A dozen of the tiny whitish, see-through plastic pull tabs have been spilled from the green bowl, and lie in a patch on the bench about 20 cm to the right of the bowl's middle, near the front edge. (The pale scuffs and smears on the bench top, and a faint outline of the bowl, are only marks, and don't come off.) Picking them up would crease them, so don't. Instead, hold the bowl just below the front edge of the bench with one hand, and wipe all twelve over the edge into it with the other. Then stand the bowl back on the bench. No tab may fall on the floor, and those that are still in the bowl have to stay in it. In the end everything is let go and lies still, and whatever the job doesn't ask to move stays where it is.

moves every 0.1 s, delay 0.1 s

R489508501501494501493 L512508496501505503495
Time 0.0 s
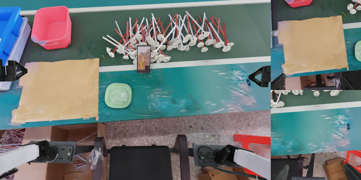C568 R612607305500588548600501499092 L392605311503587549600499496092

R478515502502488502493 L524515492501509506495
R471519502503484503488 L533518488502513509490
R466516501505481504491 L533515486505513510492
R467513500506482504500 L528514486505511510500
R467513500506482505492 L527516487504510510492
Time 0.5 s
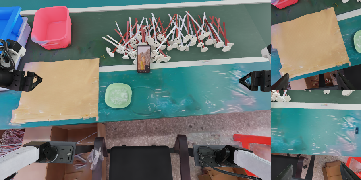C568 R603615306491587548599503515077 L405615306504587549597509476080

R466514501505481505492 L528517488504510510492
R466514501505481505500 L527517489504509510500
R466515500505481505491 L526516489505508510492
R466515499505481505491 L527516490506508509492
R466513499505482505495 L525515491506508509500
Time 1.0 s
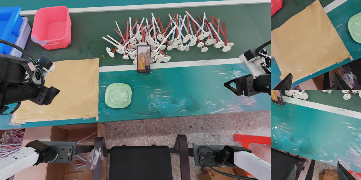C568 R592623307477584548593505536062 L420624300503587550587522456065

R466513499505481505491 L525515491506508509492
R466514499505481505492 L527515491506509509492
R467513499504482505500 L527515492506508508500
R466514498504481506491 L527516492505508508492
R466514499504481506491 L528519493505509509492
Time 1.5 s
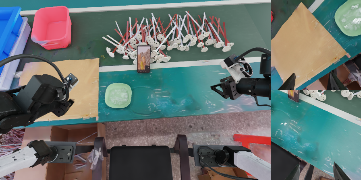C568 R581630308464581546583506555049 L433632295502585553574534442054

R467516498503481505500 L529519493505509509500
R466517499503481505491 L529519493505509509492
R466519499503481505491 L530518492505510509492
R467519498502481505500 L529518493505510508500
R467519497502481506492 L530518492505510508492
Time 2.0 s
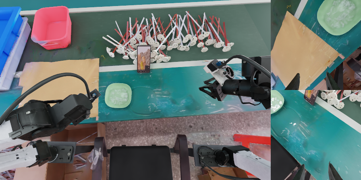C568 R569638309452578540569506572037 L447642290502583555556545431043

R467519497502481506492 L531519492505511509492
R467518496502481506500 L531519492504511509500
R466518496502481505491 L531520492504511509493
R466518496502480505491 L532519492505512509493
R468518495502481505495 L532517492505513508500
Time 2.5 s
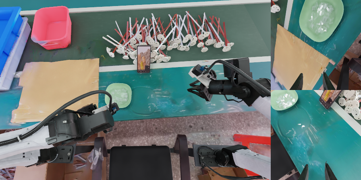C568 R558646310441575531551505586021 L460652284501582557538553424029

R466520496502480506491 L532518497505515509494
R463521495503478506492 L533520501505517509494
R469517494502481506500 L526515503504514508500
R472515493502483505495 L518514507504514509500
R474512495502484506495 L515513512504513508500
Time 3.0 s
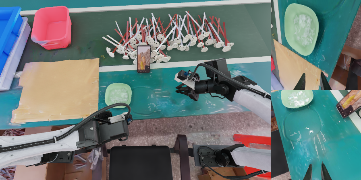C568 R547654310433572519531503595010 L470662283502581559518558420023

R474513495502485505500 L512515513504513508500
R480507496501488505500 L505512510503510508500
R482502498502490505500 L498511511503508508500
R483499500503491505500 L498509512502506506500
R483498501503491505500 L497510512502506506500
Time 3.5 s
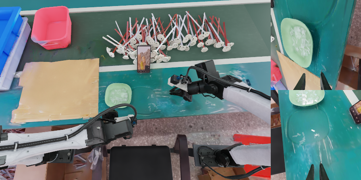C568 R541661309430571510519504598007 L474667286505579560504560420023

R484496502503492505500 L497510511502505506500
R484494504503492506500 L497509510502505505500
R483493504504492506492 L498508509501504504500
R483493504504492506492 L498508509501504504500
R484493504503493506500 L498508508501503504500
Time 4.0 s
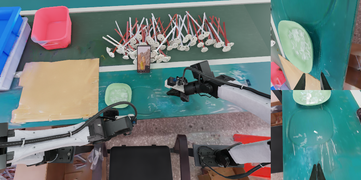C568 R538663308429570506512504599000 L474670289506579561497561421023

R486492504503495505500 L497506506501502504500
R488490504503496505500 L498504505
R489489504503497505500 L498502504
R490489505503497505500 L499501504
R491489504502497505500 L499501504
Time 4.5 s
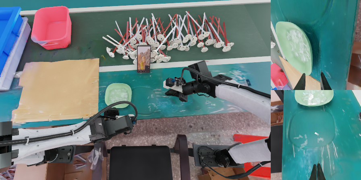C568 R537664308429570505510503599000 L474671289505579561493561421023

R491489504502497505500 L499501504
R491490504502497505500 L499501505
R491490504502497504500 L499501504
R491490504502497504500 L499500504
R491490504502498504500 L499500504
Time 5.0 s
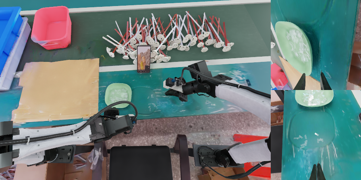C568 R537663308428570505509503600000 L474672289505579561493561421023

R492491503501498504500 L499500504
R492491503501498504500 L499500503
R492491503502498504500 L499500503
R492491503502498504500 L499500503
R492491503501498504500 L499500503
R492491503501498504500 L499500503
R492491503502498504500 L499500503
R492491503502498504500 L499500503
R492492503501498504500 L499500502
R492492503501498504500
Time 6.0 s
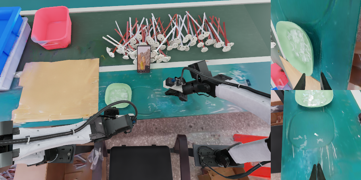C568 R537663308428570505509502600000 L473671290505579562493562422023

R492491503502497504500
R492491503502498504500
R492491503501498504500
R492492503501498504500
R492491503501498504500
R492491503501498504500 L504504504
R492491503502498504500 L507508508
R492491503502498504500 L507511511
R492491503501498504500 L508510512
R492491503501498504500 L508508512
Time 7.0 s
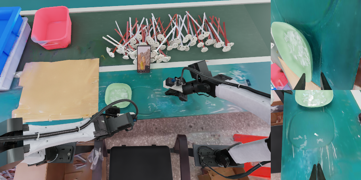C568 R537663308428570505509502600000 L474676293503578562493562422023

R492491503502498504500 L507508510
R492491503502498504500 L506506508
R492491503501498504500 L506505506
R492492503501498504500 L505503502498502499485
R492491503502498504500 L505501500498502499485
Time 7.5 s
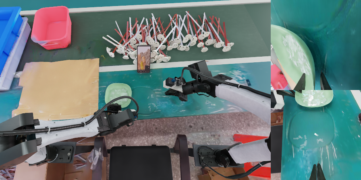C568 R537663308428570505509502600000 L475679297503578563493563422015

R492491503501498504500 L505500499498502498494
R492491503501498504500 L505500498498501498500
R492491503502498504500 L504500498
R492491503502498504500 L504500498
R492491503501498504500 L504500498499501498492
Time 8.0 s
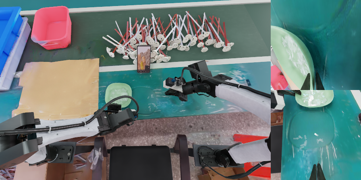C568 R537663308428570505509502600000 L475679297503578563493563422008

R492491503501498504500 L504500498498501498492
R492491503502498504500 L504500498
R492491503502498504500 L503500498
R492491503501498504500 L503500498
R492492503501498504500 L503493497
R492491503502498504500 L503486497
R492491503501498504500 L504481494
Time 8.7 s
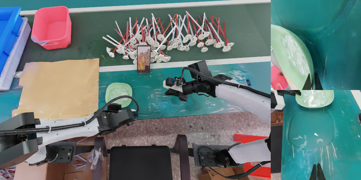C568 R537663308428570505509502600000 L475679297503578562493563422004

R492491503501498504500 L506475491
R492491503502498504500 L510474491500501495496
R492491503502498504500 L513473492501500493497
R492491503501498504500 L516475494501500492497
R492491503501498504500 L517477496502500491497
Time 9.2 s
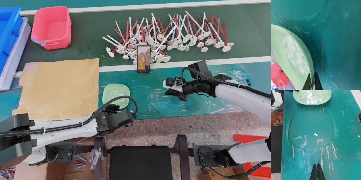C568 R537663308428570505509502600000 L472677295499580560489560421004

R492491503502498504500 L516479498502500491496
R492491503502498504500 L515479498502500492496
R492491503501498504500 L515480498502500492497
R492492503501498504500 L515479498502500492497
R492491503502498504500 L515479498502500492497
R492491503501498504500 L515479498502500492497
R492491503501498504500 L515479498502500492497
R492491503502498504500 L515479498502500492497
R492491503502498504500 L513483499501500493497
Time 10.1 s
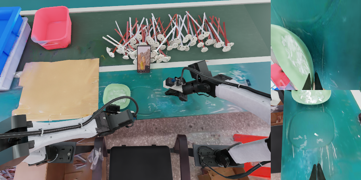C568 R537663308428570505509502600000 L474674294502579561491561421004

R492491503501498504500 L507491500500500496497
R492492503501498504500 L501498499
R492491503502498504500
R492491503502498504500
R492491503501498504500
R492491503501498504500
R492491503501498504500
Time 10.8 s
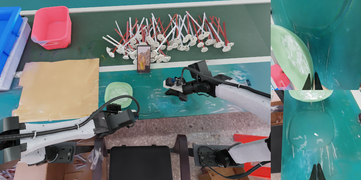C568 R537663308428570505509502600000 L476672295504579562493562422004

R492491503501498504500
R492491503502498504500
R492491503502498504500
R492491503501498504500
R492491503501498504500
R492491503502498504500
R492491503501498504500
R492492503501498504500 L509500489
R492491503502498504500 L518500479500501500497
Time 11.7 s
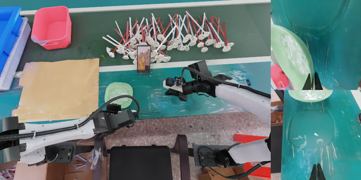C568 R537663308428570505509502600000 L475672293504579561492561421004

R492491503502498504500 L530500471501502498497
R492491503501498504500 L533503471502501499497
R492492502501498504500 L529508471502500501497
R492491503501498504500 L518508483
R492491503501498504500 L519506484502499500497
